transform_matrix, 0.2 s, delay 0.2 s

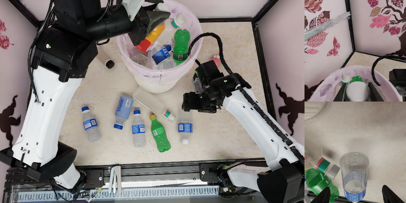R 273 -175 99, -6 21 -98, -7 -98 -21, 76. L 443 -35 434, 43 -87 -24, -90 -42 -10, 30. Camera 155 -2 759, 22 -1 -98, -4 -100 1
right matrix: 0.996 -0.069 -0.060 0.273 -0.055 -0.976 0.211 -0.175 -0.073 -0.207 -0.976 0.099; gripper: 0.076
left matrix: 0.008 -0.904 0.428 0.443 -0.257 -0.415 -0.872 -0.035 0.966 -0.104 -0.236 0.434; gripper: 0.030

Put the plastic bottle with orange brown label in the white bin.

right matrix: 0.996 -0.085 -0.009 0.279 -0.081 -0.970 0.227 -0.157 -0.028 -0.226 -0.974 0.051
left matrix: 0.144 -0.954 0.263 0.443 -0.382 -0.299 -0.875 -0.064 0.913 0.026 -0.408 0.337; gripper: 0.000
